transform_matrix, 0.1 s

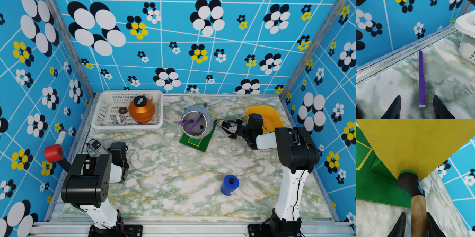R 501 -166 49, 64 68 -35, 70 -33 63, 28. L 318 431 38, 53 73 -43, 81 -59 -1, 46. Camera -126 86 876, 62 -2 -78, -1 -100 2
right matrix: -0.311 0.702 0.640 0.501 0.651 -0.333 0.682 -0.166 0.692 0.629 -0.354 0.049; gripper: 0.028
left matrix: 0.261 0.805 0.533 0.318 0.344 -0.593 0.728 0.431 0.902 -0.007 -0.432 0.038; gripper: 0.046

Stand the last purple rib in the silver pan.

right matrix: -0.313 0.700 0.642 0.501 0.651 -0.333 0.682 -0.166 0.691 0.631 -0.352 0.049
left matrix: 0.281 0.788 0.548 0.324 0.344 -0.616 0.709 0.433 0.896 -0.011 -0.444 0.025; gripper: 0.047
